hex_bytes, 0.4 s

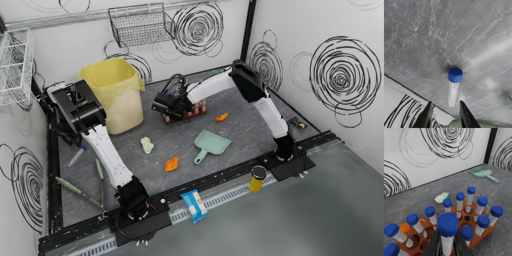R -45 655 888, 8 26 96, 99 9 -11, 13. L -485 734 674, -8 99 -11, 96 5 -28, 31. Camera 792, 0 69 72, 100 0 0

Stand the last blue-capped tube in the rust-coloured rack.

8008007FF80C8027FBFFF7FB8027FF8077F5807AC4
